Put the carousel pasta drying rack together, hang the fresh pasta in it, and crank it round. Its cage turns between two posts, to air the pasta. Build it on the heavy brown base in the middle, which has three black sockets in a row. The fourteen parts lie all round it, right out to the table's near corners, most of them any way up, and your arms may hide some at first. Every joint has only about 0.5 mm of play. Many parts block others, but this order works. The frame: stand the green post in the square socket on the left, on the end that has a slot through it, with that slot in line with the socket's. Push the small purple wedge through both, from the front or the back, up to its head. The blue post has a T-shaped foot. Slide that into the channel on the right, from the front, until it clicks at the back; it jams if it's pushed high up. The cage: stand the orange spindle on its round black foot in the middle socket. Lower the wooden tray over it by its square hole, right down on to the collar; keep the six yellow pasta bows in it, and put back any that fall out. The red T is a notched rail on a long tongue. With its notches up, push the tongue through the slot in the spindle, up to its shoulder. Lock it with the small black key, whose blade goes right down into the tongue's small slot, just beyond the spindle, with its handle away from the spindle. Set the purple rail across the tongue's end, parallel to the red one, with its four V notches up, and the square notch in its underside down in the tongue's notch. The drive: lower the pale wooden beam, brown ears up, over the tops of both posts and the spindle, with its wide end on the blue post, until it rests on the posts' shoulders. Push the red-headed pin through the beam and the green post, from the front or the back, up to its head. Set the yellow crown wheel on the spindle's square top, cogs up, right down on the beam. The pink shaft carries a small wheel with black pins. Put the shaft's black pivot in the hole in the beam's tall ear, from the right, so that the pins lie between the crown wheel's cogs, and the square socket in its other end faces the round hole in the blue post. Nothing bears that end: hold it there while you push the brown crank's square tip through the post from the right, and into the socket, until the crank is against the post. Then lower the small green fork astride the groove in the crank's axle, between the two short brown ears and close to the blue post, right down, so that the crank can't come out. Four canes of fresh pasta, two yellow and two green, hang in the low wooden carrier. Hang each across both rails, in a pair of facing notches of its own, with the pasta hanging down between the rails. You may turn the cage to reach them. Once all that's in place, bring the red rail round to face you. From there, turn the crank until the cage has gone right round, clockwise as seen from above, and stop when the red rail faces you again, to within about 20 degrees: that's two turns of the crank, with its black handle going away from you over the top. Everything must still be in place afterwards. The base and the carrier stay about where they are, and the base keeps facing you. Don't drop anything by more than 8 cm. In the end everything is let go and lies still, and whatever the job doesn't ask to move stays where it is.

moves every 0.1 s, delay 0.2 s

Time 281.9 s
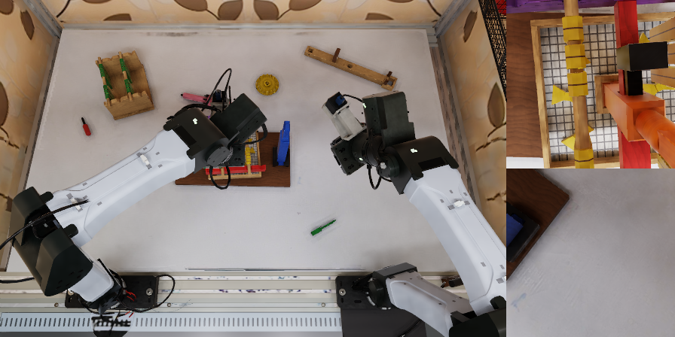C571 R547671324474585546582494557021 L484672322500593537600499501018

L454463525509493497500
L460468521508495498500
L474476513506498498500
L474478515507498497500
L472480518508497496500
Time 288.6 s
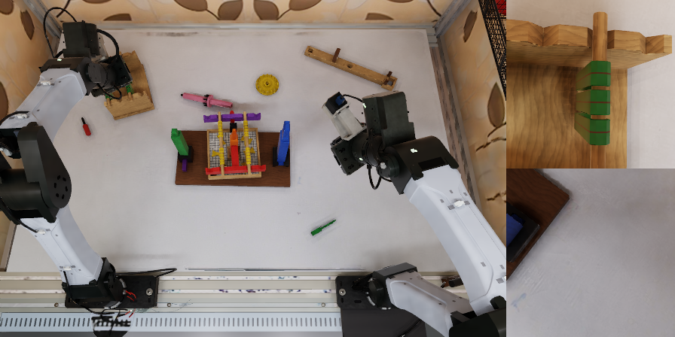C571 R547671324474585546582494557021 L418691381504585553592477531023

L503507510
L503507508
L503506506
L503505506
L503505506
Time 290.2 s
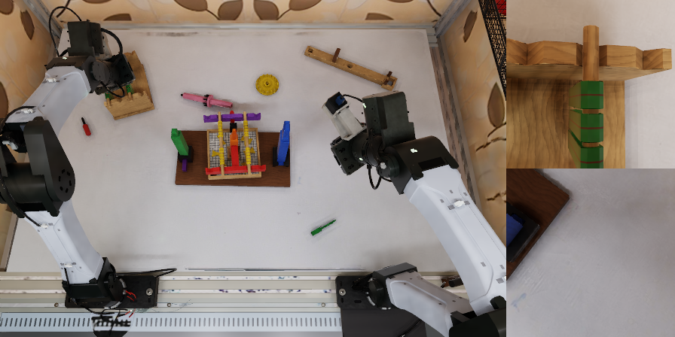C571 R547671324474585546582494557021 L418693383504584554593477530023

L500500500500500500491
L500500500500500500492
L500500500500500500492
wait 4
L500491500
L500481500
L500468499
L500460497
L501456493
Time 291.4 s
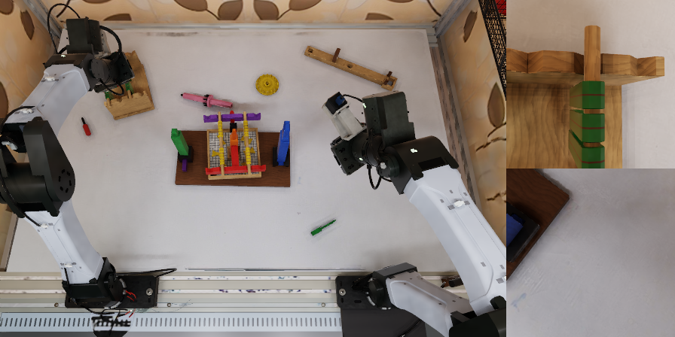C571 R547671324474585546582494557021 L418690385503584555593477529008

L503452491
L513449485501501499492
L524447479502502499492
L539445470503503498492
L548441466505503497492
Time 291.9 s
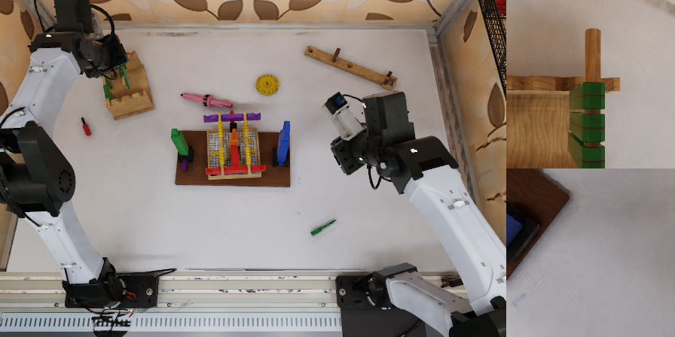C571 R547671324474585546582494557021 L421677384505584554593477528008

L546445468506502497492
L538455469505500497492
L530468471503499498492
L516483477500497499492
L517484477500497499492
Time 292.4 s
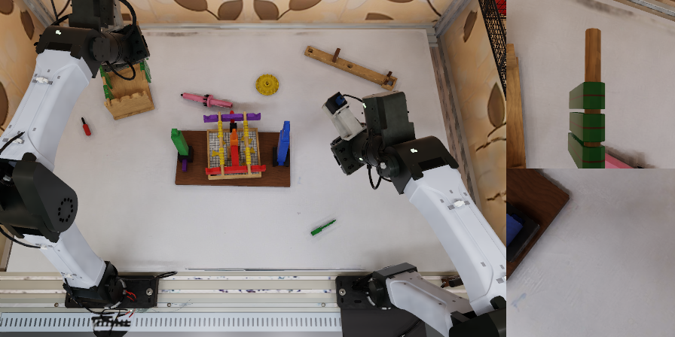C571 R547671324474585546582494557021 L442659377512579560594472517008

L520480476501498499492
L527473473
L520474477503499499492
L520473477503498499492
L520471478504498499492
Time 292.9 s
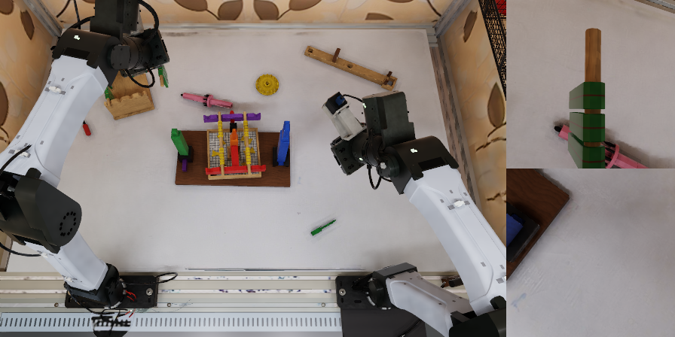C571 R547671324474585546582494557021 L454656370514579559595472514008

L525469476504498499492
L520471480504498499492
L520470480504498499492
L519472479504497499492
L524472476504497499492
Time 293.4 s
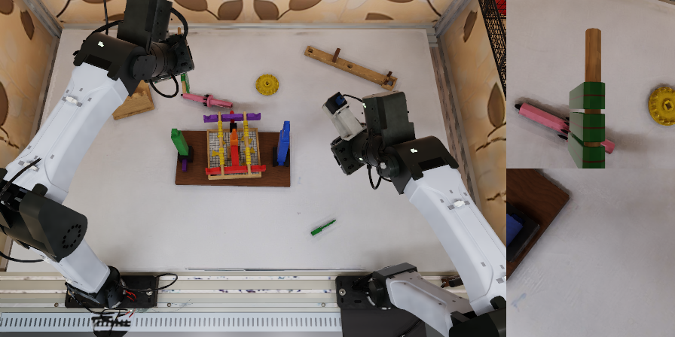C571 R547671324474585546582494557021 L467651365517578560595472510008

L518475480503497499492
L519477479503497500492
L519481479502497500492
L523486477501497501492
L517491480
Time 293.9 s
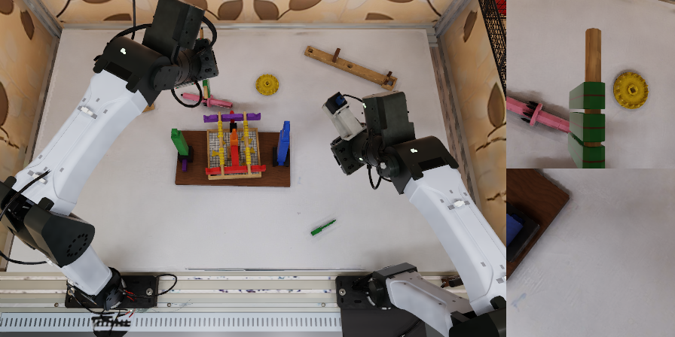C571 R547671324474585546582494557021 L479645359518576562596472508008

L518498481499497502492
L518506481498496504492
L523510479498496505492
L517508482498497504492
L514511481497497504492
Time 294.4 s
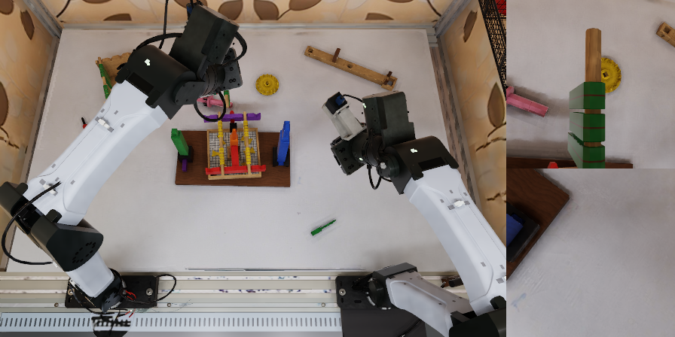C571 R547671324474585546582494557021 L492644350519576562596473504008

L512514481497496504492
L515518479497496505492
L511515483497496505492
L509520481497497505492
L505522482497496506493
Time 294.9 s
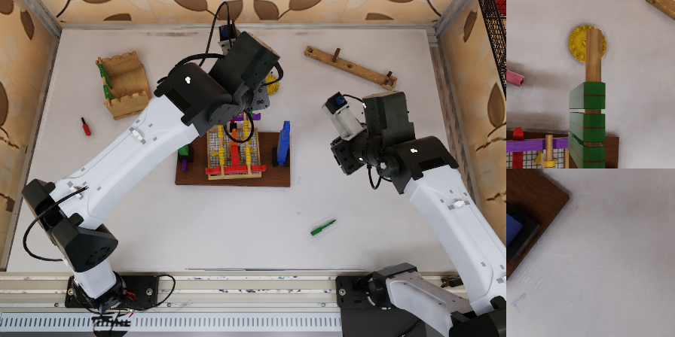C571 R547671324474585546582494557021 L503650342518579558597477502008

L503523482497496506492
L502526482496496506493
L499528484496496506493
L495526487496496506493
L493519492497496505493
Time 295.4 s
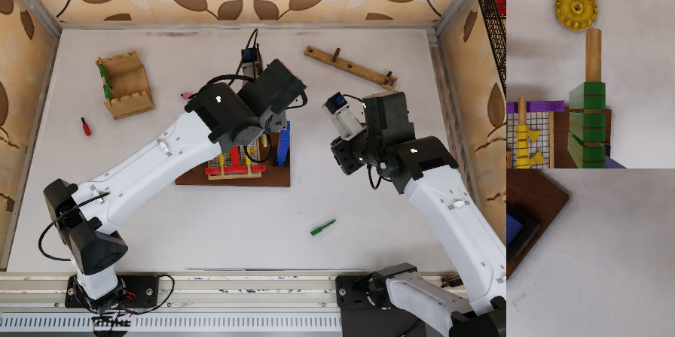C571 R547671324474585546582494557021 L509657335515582555598480503008

L494516495499496504493
L493515496499496504492
L492516496499496504493
L493514497500496503493
L493511498500497503493
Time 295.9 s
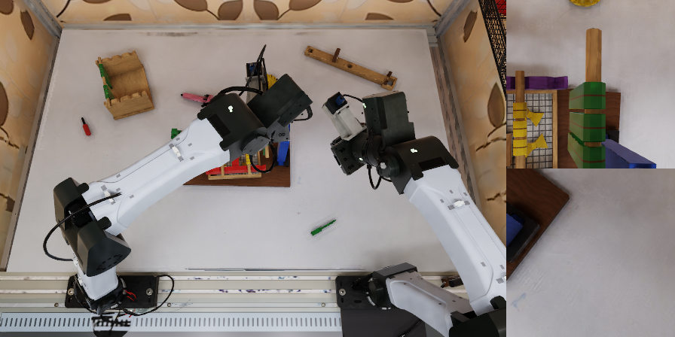C571 R547671324474585546582494557021 L509662332513584552598483504008

L492511499500497503493
L492510500501497502493
L492510500501497503493
L491507500501497502493
L492501501501497502493
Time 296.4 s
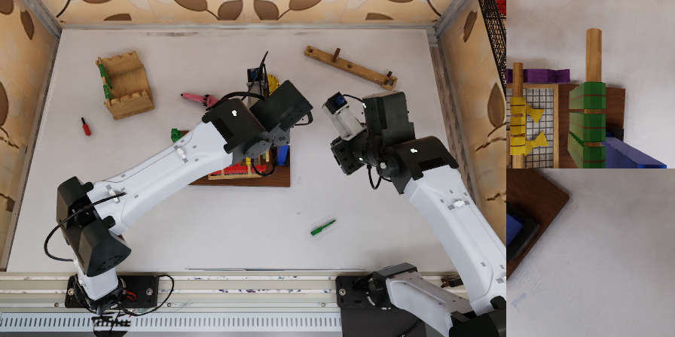C571 R547671324474585546582494557021 L509667332511585551599484505008

L492501500501497502493
L491501500501497502493
L491501500501497502493
L492501500501497502493
L494498500
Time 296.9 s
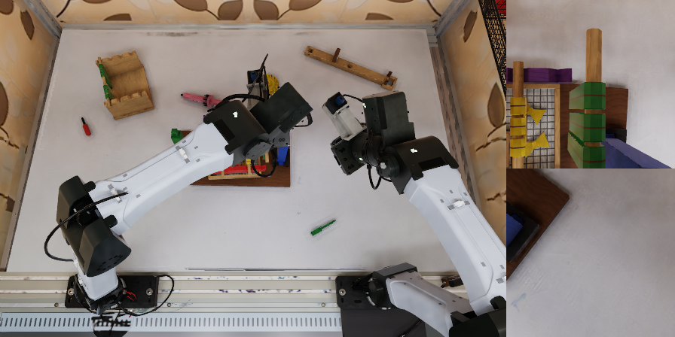C571 R547671324474585546582494557021 L508667332510585552599485505008

L496496500
L497496499
L497497498
L498497498
L498497498
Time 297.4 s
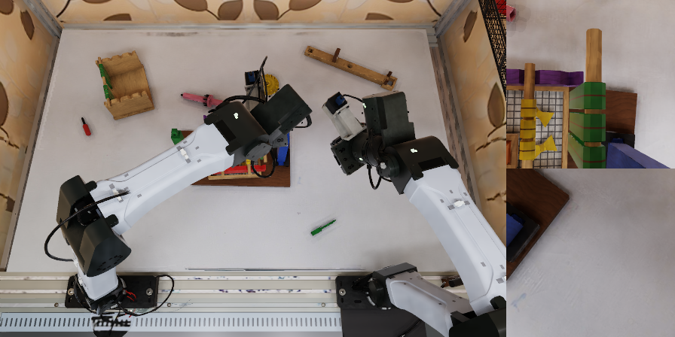C571 R547671324474585546582494557021 L507668332508584553599486507008

L499496498
L499496499
L500497499
hold
hold
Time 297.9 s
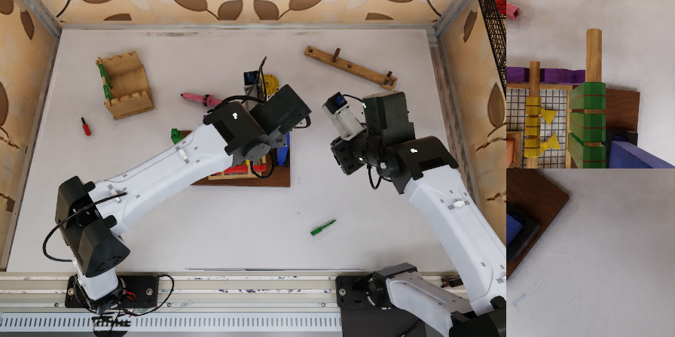C571 R547671324474585546582494557021 L507667332508585553599486507008

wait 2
L500503500
L500505500
L501508500501500499493
L502508501502500498493
L503510502503500497493
L505509503504500496493
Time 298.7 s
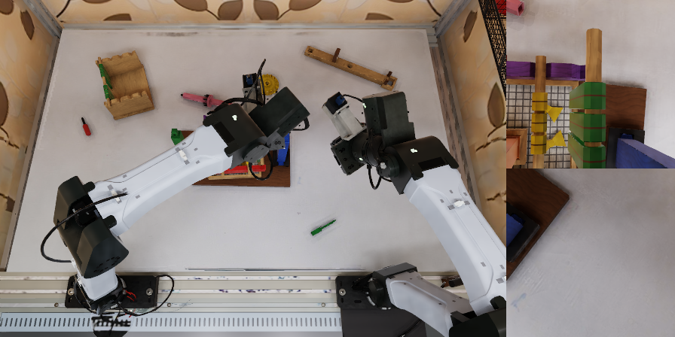C571 R547671324474585546582494557021 L505670331507585552599488508008

L505512505504499496493
L504513507504499496493
L505508507503499496493
L505507507503499496493
L505505508503499496493
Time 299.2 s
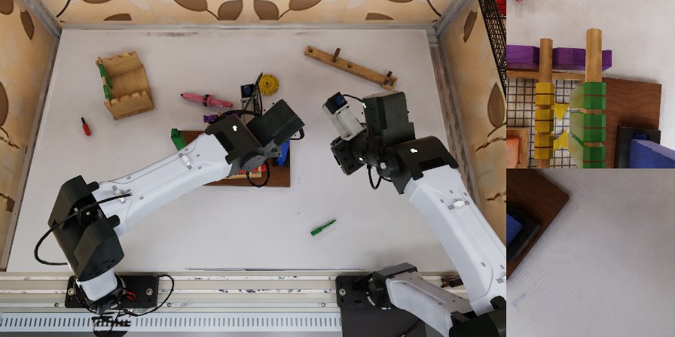C571 R547671324474585546582494557021 L504678330506585552599488508008

L504508507503500497493
L503507506502500497493
L503506506502500497493
L504504506503500497493
L504504505502500497493
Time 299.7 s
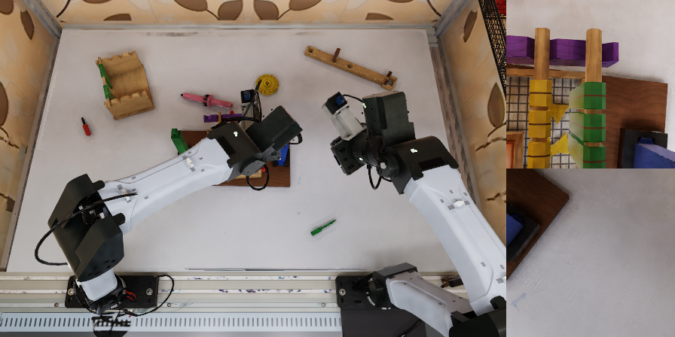C571 R547671324474585546582494557021 L505681330508585553599486508008

L504503505502500498493
L503502505
L502503505
L501503505
L501502504
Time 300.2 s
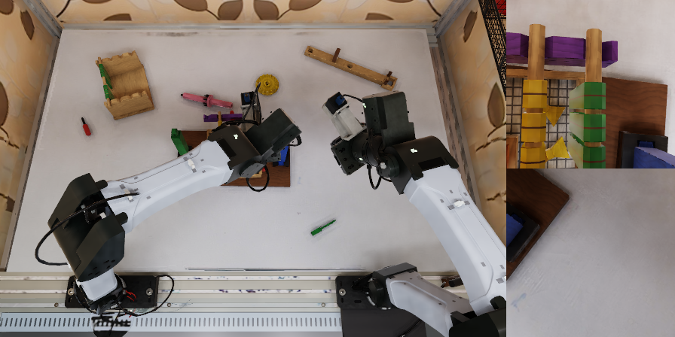C571 R547671324474585546582494557021 L505683331509584554599485507008

L501501504
L501501503
L501501503
L501501503
L500501502
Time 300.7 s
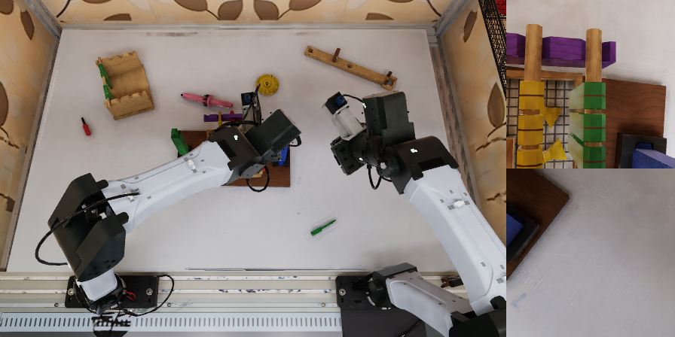C571 R547671324474585546582494557021 L506683331509584554598484507008

L500501502
L500501502
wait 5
L500501500500500500514
L500501500500500500511
L500501500500500500509
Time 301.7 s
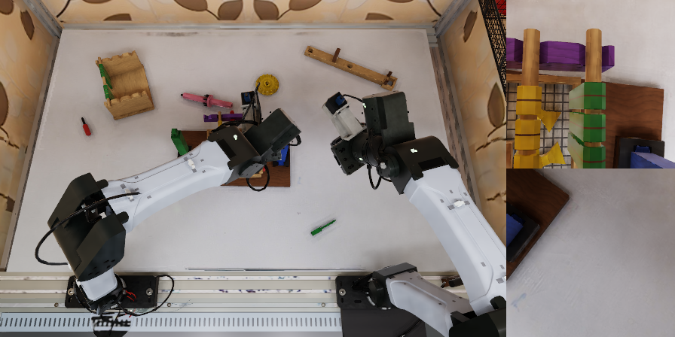C571 R547671324474585546582494557021 L506683332510583555598484507009

hold
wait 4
L499493493
L499484486
L498470480
L496455476
